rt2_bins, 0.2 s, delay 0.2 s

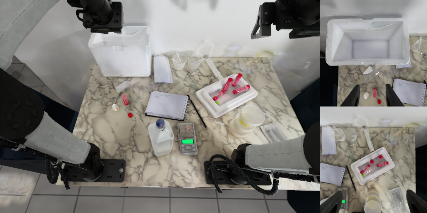R 282 -269 313, 47 1 -88, 2 -100 0, 94. L 377 167 261, 53 -1 -85, -1 -100 0, 39. Camera -83 6 560, 52 2 -86, 2 -100 -1

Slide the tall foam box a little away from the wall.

0 128 128 128 128 128 128 0 141 111 118 129 130 126 151
